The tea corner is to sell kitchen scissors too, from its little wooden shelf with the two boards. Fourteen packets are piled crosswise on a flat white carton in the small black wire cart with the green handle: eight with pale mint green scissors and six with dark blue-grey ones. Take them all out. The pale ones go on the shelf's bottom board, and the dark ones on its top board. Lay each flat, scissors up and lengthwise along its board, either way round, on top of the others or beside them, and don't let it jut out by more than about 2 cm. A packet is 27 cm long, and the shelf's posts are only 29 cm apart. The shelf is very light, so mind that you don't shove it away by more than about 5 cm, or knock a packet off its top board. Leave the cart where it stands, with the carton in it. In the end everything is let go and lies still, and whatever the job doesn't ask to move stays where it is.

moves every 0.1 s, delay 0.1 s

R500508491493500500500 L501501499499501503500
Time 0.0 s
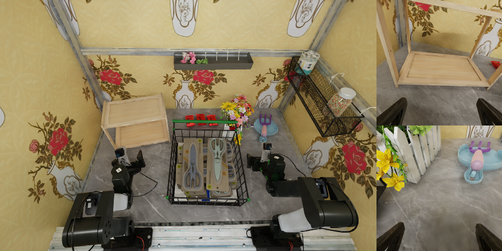C550 R592709372495546589600505503091 L433694366491519598598485512091

R501516482486501499500 L502503499497502507500
R501510475482502499500 L504501498497504511500
R500501473481502498500 L505498498497505515500
R499488474483502498500 L507494498499506516500
R498483475484503498500 L508493498499507517500
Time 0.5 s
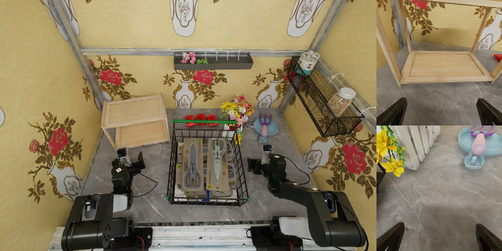C550 R591707365496559581600504502091 L434695365492521597600499509091

R498479474484504498500 L508492499499507517500
R498476474485505498500 L508491499499507517500
R500484479488504498500 L507492500500505513500
R499482479489505498500 L507492501500505512477
R498480479489506498500 L507491501500506513477
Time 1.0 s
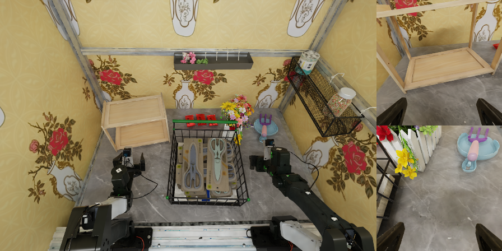C550 R589696358499568573600502499091 L436694363494522597599516502074

R496473482492506498500 L507488501501505513488
R493465484494507499500 L508485502502506514500
R491467482494508499500 L508485502502506515500
R490470482493508499500 L506484503503506514500
R486473482494508499472 L507482503503506515500
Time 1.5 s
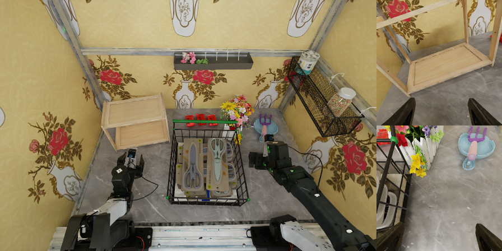C550 R583683355501571570600501497091 L437692362496523597595530497068

R482475483494509499472 L508481503503507516500
R482480485494508499485 L508481503503506515500
R480485486494508499500 L509480503504507515500
R478488485494507499500 L509482503503507516500
R479491487495506499500 L508482503503506514500
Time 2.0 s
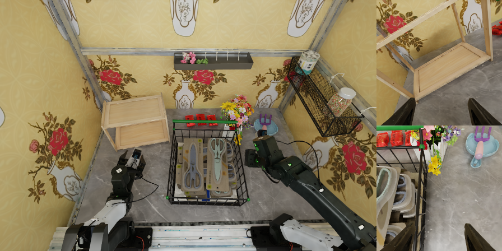C550 R569674350501576565600502497063 L440689362499521598587548490068

R477493487495506499500 L509480503504507517500
R475494487495506498500 L510478502504508519500
R479495489496505498500 L509480502504507517500
R480496490497505498500 L510478502504507519500
R481496490497506498500 L511478501504508521500
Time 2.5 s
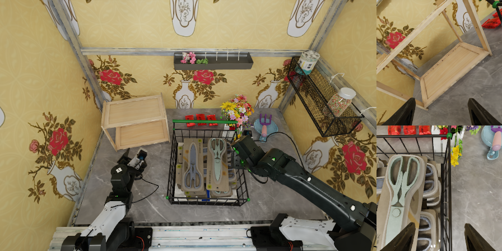C550 R556673345501581559600501497063 L442685361503520598574566484068

R477496490497504498500 L512476500505509524500
R478497491497504498500 L512475500506509525500
R483498492497505498500 L513476500505509526500
R486498492497505498500 L513476500505509526500
R488498494498505498500 L512474499506509526500
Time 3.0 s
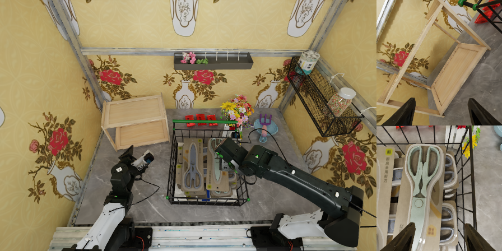C550 R545674342501584555600501497063 L446680361507518598552584481068

R489498494498504497500 L512474499507509525500
R491498495499503497500 L513475499507509524500
R492498496499503497500 L513475499507509523500
R498498497500503497500 L510478500506506517500
R499497498500503497500 L509477499506506515500
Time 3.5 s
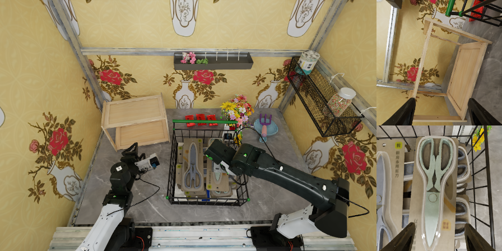C550 R539674340502586551600501495063 L449675360512516598522596482068

R500497498501502497500 L509478499506505514500
R499497498501502497500 L508477499506505513500
R499498498501501497500 L508477499506505512500
R500498499501502497500 L507478500506504511500
R501497499501502497500 L507479500506504510500
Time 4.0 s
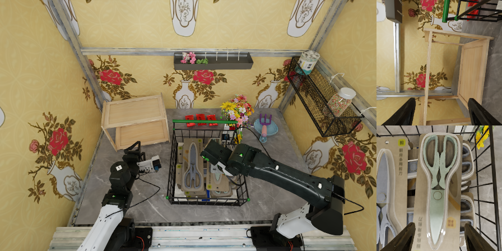C550 R537674340502586551600501495063 L451672359515515598508598484068

R502497500501502497500 L507480500506504509500
R503496500501501497500 L506480499506504508500
R504497500501501497500 L505480499505503506500
R505497500501501497500 L505481500505503503500
R505497500501501497500 L504482500504502501500
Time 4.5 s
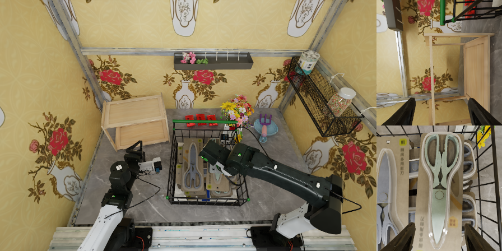C550 R536674339502586550600501494063 L452671359516515598497599486068

R504497500501501497500 L504484500504502500500
R503498500 L503484500504502500500
R502499500 L503484501504502499500
L503486501504501499500
L502491500
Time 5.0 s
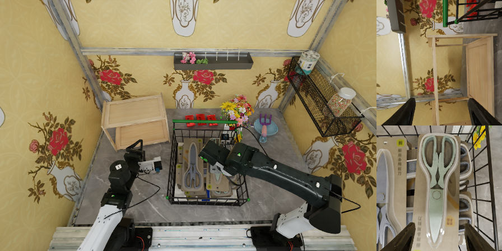C550 R537674339505586551600498494063 L453668359517513598497599488068

L501495500
L499496500
L499497501
L499498501
L499498501
L499498500
hold
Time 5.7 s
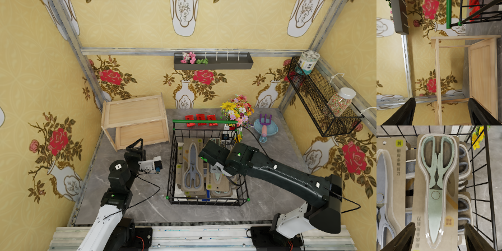C550 R537673339505586551600498493063 L453667359518511598497599489068

hold
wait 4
R493504507502500503500
R487508515503500505500
R488521521503501505500
R493534525501502502500
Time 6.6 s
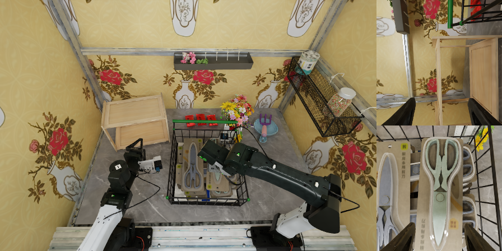C550 R534676343502584553600502493063 L453667359518511598497599490068

R499532520
R499530516500501500500
R499528512500500501500
R504529507499500499500
R508530505497500497500
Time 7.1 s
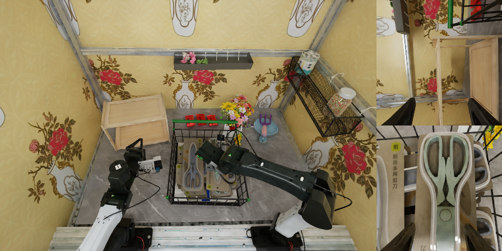C550 R534687347505585553600500490063 L453666359518511598497599490068

R506521502497500498500
R505514502
R505514501497500499460
R505514501497500499460
R504514499497500499460
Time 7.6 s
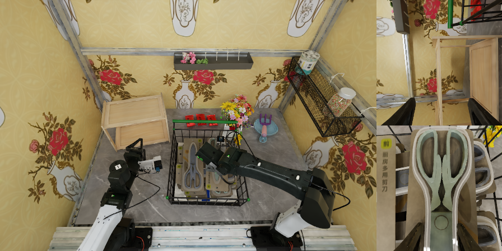C550 R535688348506584554599500490038 L453666359518511598497599490068

R503514498497499499463
R504514498496499499463
R505515497496499498463
R508509495494499496490
R512504494493499494490
R511490495493499495490
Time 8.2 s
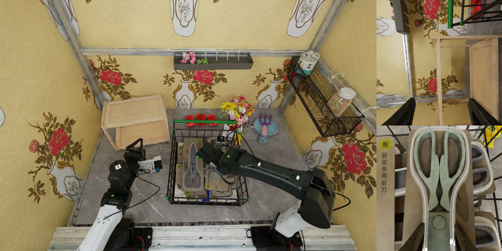C550 R535688348506584554599500490038 L453666359518511598497599490068

R510475496494499495490
R510475496495500496490
R501471500499497500490
R495471503500494502490
R489474504500488502490
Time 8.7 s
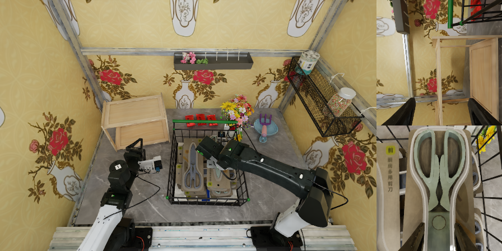C550 R536680348507586551600497492038 L453666359518511598497599490068

R485478504500483501490
R484482503499479500490
R481482503499476500490
R478479505500474501490
R476477505500473502490
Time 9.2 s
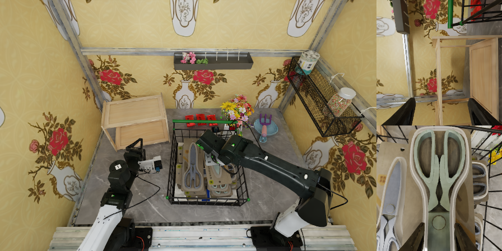C550 R529673349494587549598496518038 L453666359518511598497599490068

R474477505500473502490
R473477505501472503490
R474477504501472503490 L505501499499502500500
R476477504500473503490 L510500497499504500500
R476476505501475503490 L523497493501509500500
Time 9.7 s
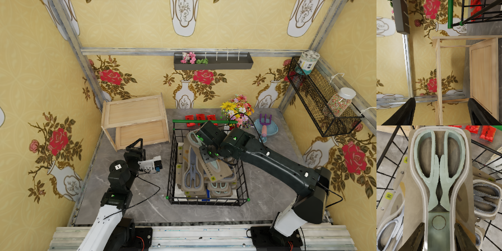C550 R522668350481588544589497545038 L454666359519511598497599490068

R478478504501476503490 L533495489502513500500
R482481501500479503490 L540493486502516499500
R485483501500482503490 L542493485502517499500
R488484500500485503490 L538494487502515499500
R488485501500486503490 L538493487502516499500
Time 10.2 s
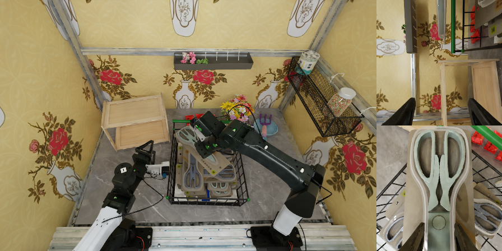C550 R515663352471588538576497565038 L471664353540507591496600494068

R488484501500487504490 L539491486503516498500
R490485501501490504490 L531490489504513498500
R491486501501490504490 L532489490504513498500
R490485501501490504490 L532489490503513498500
R489484503501491505490 L534489490503514498500
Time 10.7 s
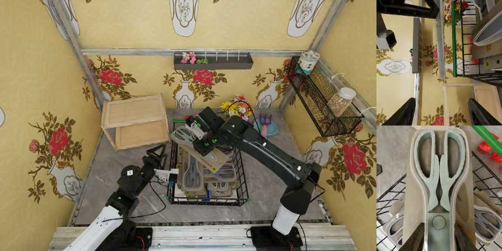C550 R513660352467588535569497573038 L484662348556505583497600497068

R490484505501493505490 L533486489504513497500
R493487503501495505490 L527484496504509497500
R495488502501496504490 L523484502504507497500
R496490500501497504490 L518485509503504498500
R496490500501498504490 L515488512502502498500
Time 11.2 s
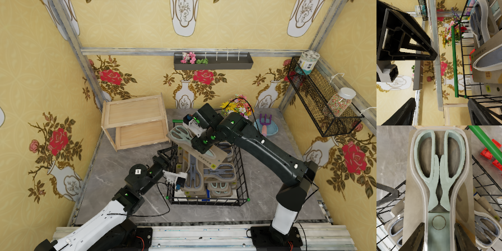C550 R512659353466588534566497575038 L493661348564504577497600498068

R496490501501498505490 L512489508502502498500
R496490501501498505490 L510489506503502498500
R496490501501498504490 L509489506502501498500
R496490501501499504490 L509491506
R497492501501499503490 L509492507
